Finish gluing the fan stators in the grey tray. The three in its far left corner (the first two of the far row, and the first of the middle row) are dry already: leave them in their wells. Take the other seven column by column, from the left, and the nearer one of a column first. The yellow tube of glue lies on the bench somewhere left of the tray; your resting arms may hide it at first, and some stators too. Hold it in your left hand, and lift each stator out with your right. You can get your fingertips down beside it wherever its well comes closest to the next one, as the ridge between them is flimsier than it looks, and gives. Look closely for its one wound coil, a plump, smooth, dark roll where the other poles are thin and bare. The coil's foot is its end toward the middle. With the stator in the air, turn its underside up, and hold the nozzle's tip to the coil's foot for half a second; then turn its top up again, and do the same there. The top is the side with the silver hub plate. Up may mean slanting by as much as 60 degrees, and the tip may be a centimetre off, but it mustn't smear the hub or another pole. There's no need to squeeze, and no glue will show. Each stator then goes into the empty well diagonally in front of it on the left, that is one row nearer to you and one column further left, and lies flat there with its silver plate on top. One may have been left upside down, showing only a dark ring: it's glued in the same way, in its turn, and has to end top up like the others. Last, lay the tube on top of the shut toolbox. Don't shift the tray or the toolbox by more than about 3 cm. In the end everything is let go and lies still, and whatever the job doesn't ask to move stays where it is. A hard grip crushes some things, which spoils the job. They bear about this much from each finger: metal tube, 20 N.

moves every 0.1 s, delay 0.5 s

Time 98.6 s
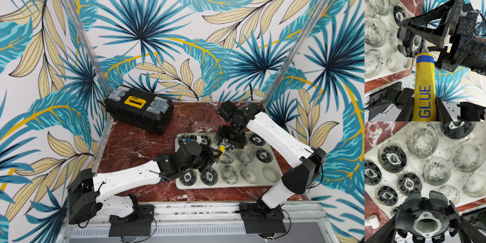C552 R557669348500600509591504459082 L542653326586536537531407518028

L502506502500500501500
L503508503
L504509503499500502500
L503505502
L502502500
hold
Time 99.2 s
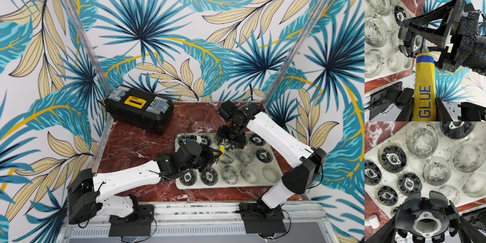C552 R557669348500600509591504459082 L542653326586536537532407518028

hold
hold
hold
L499495498501500498500
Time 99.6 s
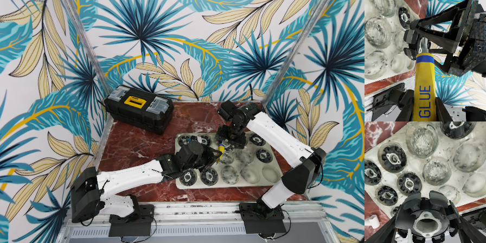C552 R557669348500600509591504460082 L543656327585539537534408519028

L497491497501500497500
L487491487502502495500
L477490476503504494500
R501501498500499499490 L464491460503506493500
R502503497 L458494449503507493500
R507517486498492499490 L459484452505506502500
R513530476497486499490 L461475463508502511500
R520547459496476499490 L464465489521501523500
R522553452497469501490 L463461506533503532500
